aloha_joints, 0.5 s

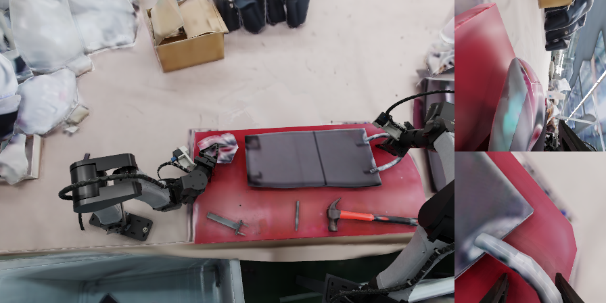R joints -7 133 110 -51 -22 -73, 515 -386 41, 29 34 -89, 91 -39 14, 50. L joints -56 103 23 60 -45 -104, 300 155 69, 95 -15 -26, 25 -7 97, 55. Camera 1 5 884, 35 13 -93, 29 -96 -2
[-0.976, 1.798, 0.393, 1.039, -0.784, -1.808, 0.60, -0.122, 2.326, 1.914, -0.891, -0.387, -1.268, 0.53]

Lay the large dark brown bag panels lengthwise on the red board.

[-1.056, 1.695, 0.357, 0.886, -0.845, -1.842, 0.61, -0.137, 2.299, 2.004, -0.988, -0.295, -1.177, 0.54]
